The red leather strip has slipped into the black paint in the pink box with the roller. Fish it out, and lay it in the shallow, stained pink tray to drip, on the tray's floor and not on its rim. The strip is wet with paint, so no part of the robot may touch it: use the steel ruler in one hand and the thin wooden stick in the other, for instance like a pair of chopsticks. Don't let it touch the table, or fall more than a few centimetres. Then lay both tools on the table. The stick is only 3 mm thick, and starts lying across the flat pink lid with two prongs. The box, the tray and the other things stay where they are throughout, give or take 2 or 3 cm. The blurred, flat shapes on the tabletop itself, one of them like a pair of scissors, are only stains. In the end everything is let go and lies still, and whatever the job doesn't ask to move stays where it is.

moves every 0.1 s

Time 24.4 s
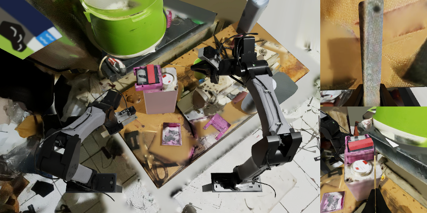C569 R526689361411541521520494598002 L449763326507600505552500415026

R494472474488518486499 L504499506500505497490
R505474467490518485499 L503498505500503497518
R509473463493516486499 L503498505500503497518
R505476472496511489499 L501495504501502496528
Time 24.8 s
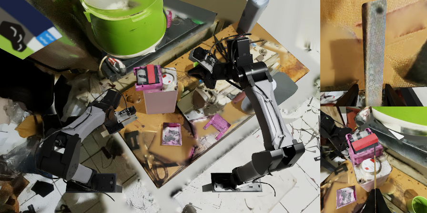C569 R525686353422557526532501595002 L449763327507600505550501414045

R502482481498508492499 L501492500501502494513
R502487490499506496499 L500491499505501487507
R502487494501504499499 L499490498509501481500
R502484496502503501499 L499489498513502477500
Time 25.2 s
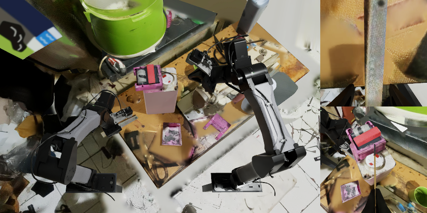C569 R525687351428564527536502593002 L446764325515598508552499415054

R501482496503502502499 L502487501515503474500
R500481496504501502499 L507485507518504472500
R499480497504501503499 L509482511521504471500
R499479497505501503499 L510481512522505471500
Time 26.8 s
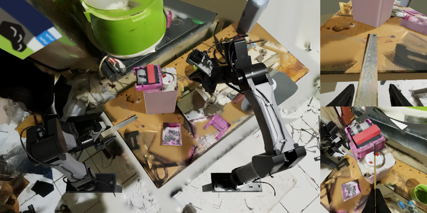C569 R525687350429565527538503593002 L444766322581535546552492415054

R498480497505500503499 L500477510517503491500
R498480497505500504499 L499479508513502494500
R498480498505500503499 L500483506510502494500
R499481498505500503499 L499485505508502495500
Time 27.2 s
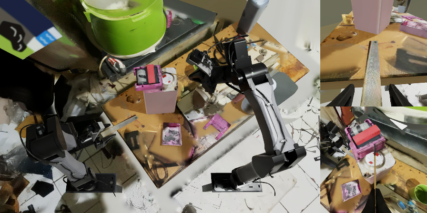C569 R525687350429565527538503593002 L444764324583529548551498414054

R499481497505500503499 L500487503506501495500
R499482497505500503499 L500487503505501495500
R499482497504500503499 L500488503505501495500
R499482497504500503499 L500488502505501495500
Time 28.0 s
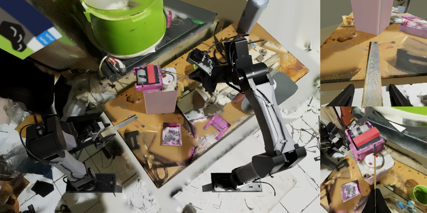C569 R525686351429564528538502593002 L444763324583529548551499414054

R499486497504500503499 L500488502504501495500
R499486497504500503499 L500488502504501495500
R499486497504500503499 L500488502504501494500
R499486497504500503499 L500488502504501495500
R499486497504499502499 L500488502504501495500
R499486497504499502499 L500488502504501495500
R499486497504499502499 L500488502504501495500
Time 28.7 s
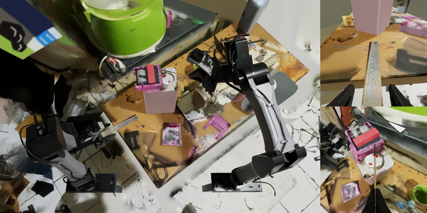C569 R525685351428564528538502592002 L444763324583529548551499414054

R499487497504499502499 L500488502504501495500
R499488496504499502499 L500488502504501495500
R499488496504499502499 L500489502504501495500
R499488496503499502499 L499491502503501496500
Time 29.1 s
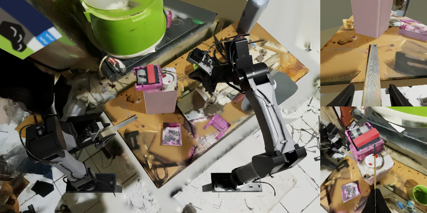C569 R525685351428564528538502592002 L444762324584525548550498414054

R499489496503499502499 L499494502503501498500
R499488496504499502499 L499496503
R499488496504499502499 L499497503
R499488496503499502499 L499497503
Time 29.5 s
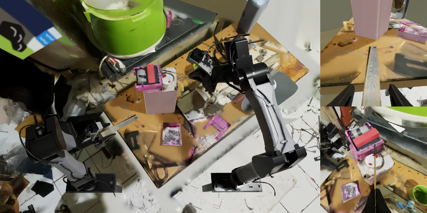C569 R525685351428564528538502592002 L444761324584523548550498413054

R499488496503499502499 L499497503
R499488496504499502499 L499497503
R499488497504499502499 L499497503
R499488496503499502499 L499497503
R499488496503499502499 L499497503
R499488496504499502499 L499498503
R499488496504499502499 L499498503
R499488496503499502499 L499499502
R499488496503499502499
R499488496503499502499
R499488497504499502499
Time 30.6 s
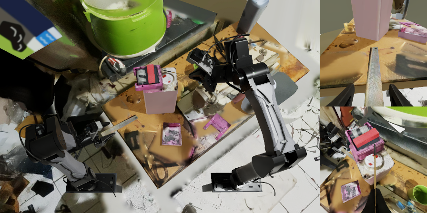C569 R525685351428564528538502592002 L444760325585523548550500413054

R499488496504499502499
R499489496503499502499
R499489497503499502499
R499490497503499502499
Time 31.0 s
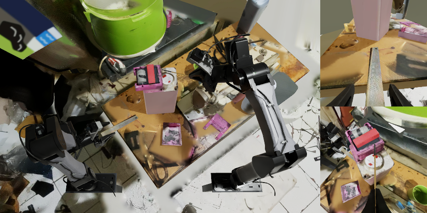C569 R525685351428564528538502592002 L444760325584523548550501413054

R499490497503499502499
R499490497503499502499
R499490496503499502499
R499490497503499502499 L500502499
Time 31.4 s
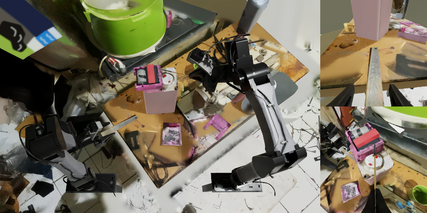C569 R525685351428564529538502592002 L444760325585523548550500413054

R499490497503499502499 L500504498499499500500
R499492497503499502499 L500507497499499500490
R498492498502499502499 L501510496499498500490
R498492498502499502499 L501511496500499500494
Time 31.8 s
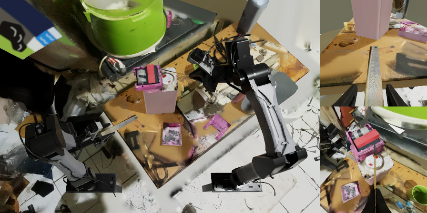C569 R525684350428563529538501592002 L444762324584523548550499413045

R498493498 L501509496
R498493498 L500507498
R498493498 L500505499
R498493498 L500504498
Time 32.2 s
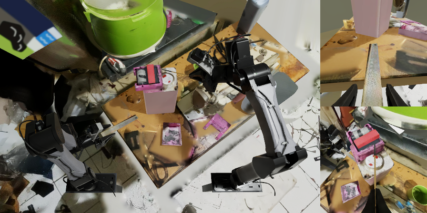C569 R525684350428563529538501592002 L444764324584523549550499414045

R498493498 L500502498
R498493498 L501502498
R499494498 L501502498
R499495499 L501502498
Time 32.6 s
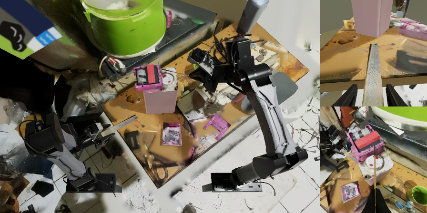C569 R525683350428563529538501593002 L444764324584523549550500414045

R499497500 L501502497
R499498501 L501502497
L501502498
L501502498
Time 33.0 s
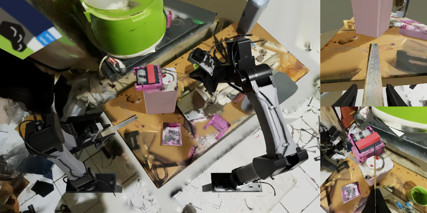C569 R525682350427562530538500593002 L444764324584523549550500414045

L501502498
L501502498
L501502498
L501502497
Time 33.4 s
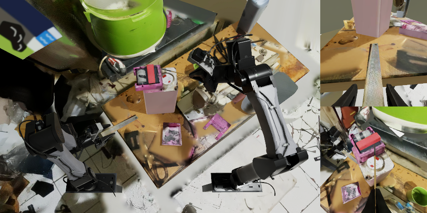C569 R525682349427562529537500593002 L444764324584523549550500414045

L502502497
L501501498
hold
hold
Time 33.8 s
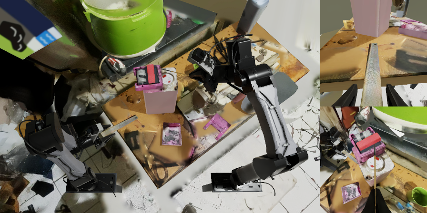C569 R525682349427562529537501593002 L444764324584523549550501414045

hold
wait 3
L501501499499499500460
L500501499499499500460
L500501500499500500474
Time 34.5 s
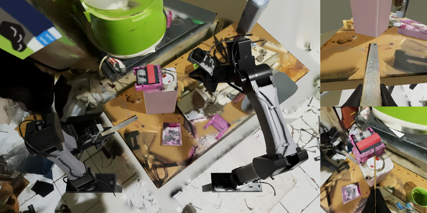C569 R525682350427561529537500593002 L444764323584522549551500414026

L499501502499500501474
L499501502500500501474
L499501502
L499501502
L499501502
L499501502
L499501502
L499501502
L499501502
L499501502
L499501502
L499501502
L499501502
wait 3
L499498501
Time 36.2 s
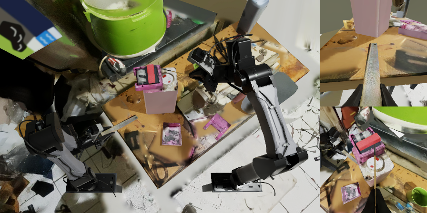C569 R525682350427561529537500593002 L444764323584522550551500414026

L499495500
L498485500
L497476500499501501490
L495460505499502501490
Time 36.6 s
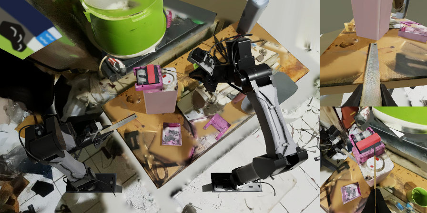C569 R525682350427562529537500593002 L443759325584523549550502413026

L495452508496502500490
L495443507493500501490
L495440504490498502490
L495436499489495503490
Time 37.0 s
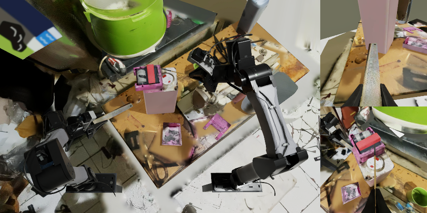C569 R525682350427562529537500593002 L440740331582526550550509414026

L495435495489492504490
L497436487489490504490
L498436482490488505490
L502437477491487504490
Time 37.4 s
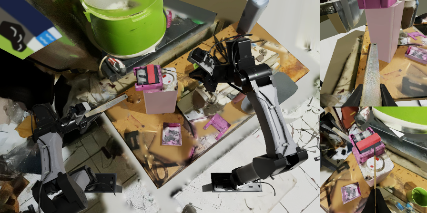C569 R525682350427562529537500593002 L438717330575533557556513418026

L505437473492487504490
L509439470493487504490
L511440470494488504490
L514442476494492503490
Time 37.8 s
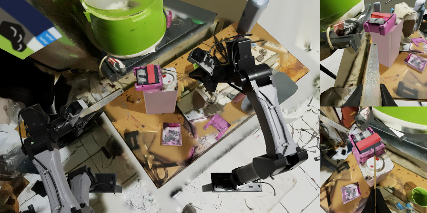C569 R525682350427562529537500593002 L440694323566538565563518425026

L517442483494496502490
L519450503494502502490
L519460522493506501490
L516479537492507501490
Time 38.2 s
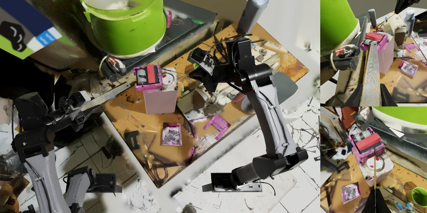C569 R525682350427562529537500593002 L448677324570541559557518420026

L512492540493505502490
L510496533497504503490
L508491524502503504490
L508485518505503505490
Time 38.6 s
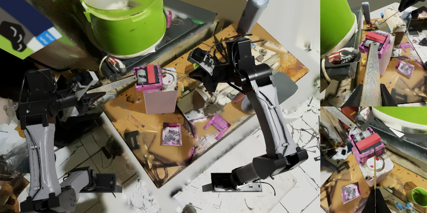C569 R525682350427562529537500593002 L452679335574547548551509414026

L507486516505503506490
L507490514504503507490
L505494511503502507490
L505496508503502507490
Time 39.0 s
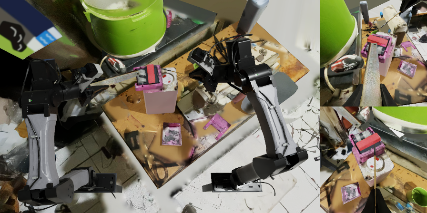C569 R525682350427562529537500593002 L454677339573550546547511413026

L504495507503501506490
L504494507503502507490
L504494507503502507490
L504494506503502507490
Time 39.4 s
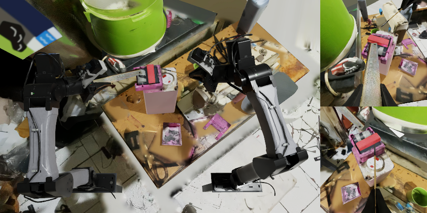C569 R525682350427562529537500593002 L456677342572554544545512411026

L502495502503501505490
L500495500503500504490
L499495500504500503490
L500494500504500503490
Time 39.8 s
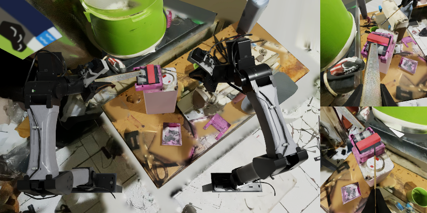C569 R525682350427562529537500593002 L456677342571556543544512411026

L500493501505500502490
L500493501505500502490
L500493501505500502490
L500493501505500502490
L500493501505500502490
L501493501505500502490
L501493501505500502490
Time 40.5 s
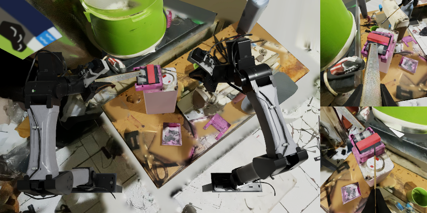C569 R525682350427562529537500593002 L456678342570557543544512411026

L501492501505500501490
L500492501505500501490
L500492501505500501490
R497502499500501499499 L500492501505500501490
R494503498499502497499 L500492501505500501490
R491506497498503496499 L500492501505500501490
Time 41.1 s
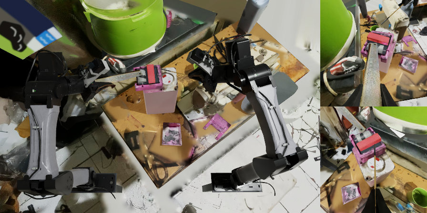C569 R524682349427562529537500593002 L456678342570557543544512411026

R490507498497504495499 L500492501505500501490
R492508500497505494499 L500492500504500501490
R496507502498505495499 L500493500504501500490
R498508502498505495499 L500494500504501500490
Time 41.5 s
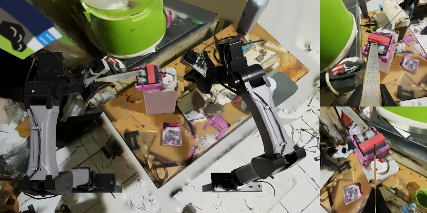C569 R520683348429565528538501593002 L456677342570557544544514411026

R499509501498505495499 L501495500
R498509501498504495499 L501495500
R498509501498504496499 L500495500
R499509501498504496499 L501495500
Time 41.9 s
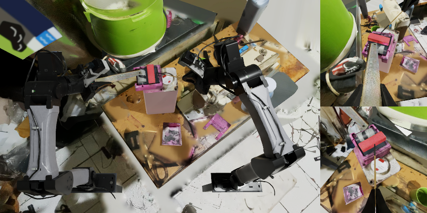C569 R519685348431566529539501592002 L456677342570557544544514411026

R500508501498504496499 L501495500
R501507501499503497499 L501495500
R501506502499503497499 L500495500
R501506501499503497499 L501495500
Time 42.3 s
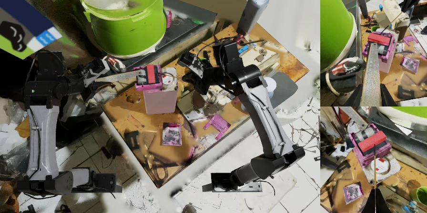C569 R519685348432567529540501592002 L456677342570557544544514411026

R501506501499503498499 L501495500
R501506501499502498499 L501495500
R501506501499502498499 L501495500
R501506501499502498499 L501495500
R501506501499502498499 L500496500
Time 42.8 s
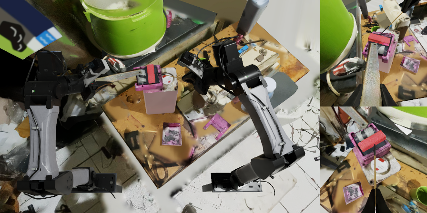C569 R519685348432567529540501592002 L456677343570557544544515411026

R501506501499502498499 L500496499
R501506501499502498499 L500497499
R501506501499502498499 L501497499
R501505501 L501498499
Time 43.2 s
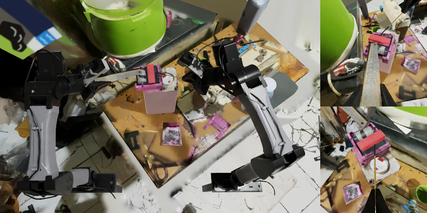C569 R519685348433568530541500591002 L456676343569557544544516411026

R501505501 L501498499
R500504500 L500498498
R500504500 L500498498
R500504500 L501498498
R500504500 L500498498
R500504500 L501498498
R500504500 L500498498
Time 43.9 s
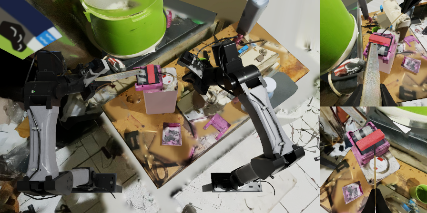C569 R519686348434568530541500591002 L456676343569556545544516412026

R500503500 L500498498
L501498498
L501498498
L500498498
L502499499500500501490
L504499499499501503490
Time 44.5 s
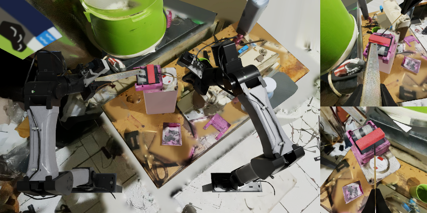C569 R519686348434569530542501591002 L456676343570556545543517411026

L507499500499501507490
L508502501497501510490
L508511503493500512490
L505518505490499514490
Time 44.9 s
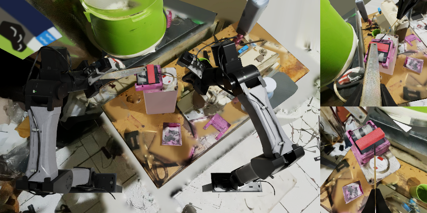C569 R519686348434569530542501591002 L461671343567559545538525411026

L504521505489498515490
L503520504489498514490
L500520502490498512490
L498520502490498511490
